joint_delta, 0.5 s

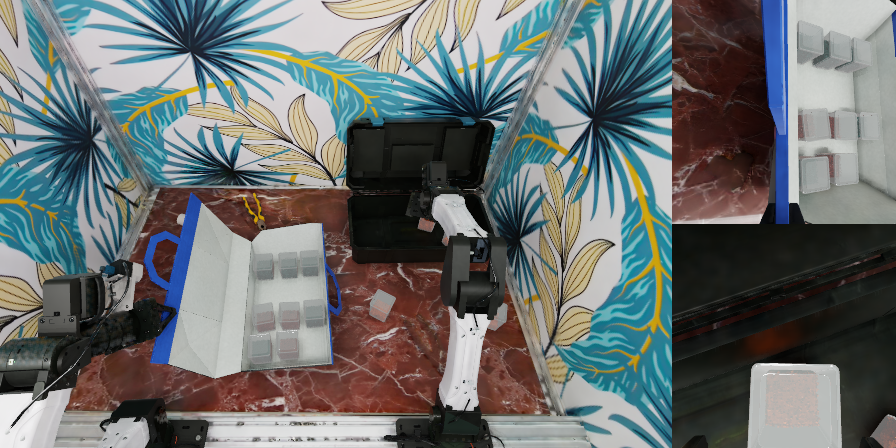R joints -2 127 106 -34 10 14, 565 -350 91, 54 -19 -82, -33 -95 1, 76. L joints 3 39 59 -70 22 -18, 177 248 245, 59 -34 -73, 7 -88 47, 5. Camera -111 -66 884, 62 -1 -78, 0 -100 1

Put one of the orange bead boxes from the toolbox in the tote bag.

R493544497549504498499 L500500500500500500495
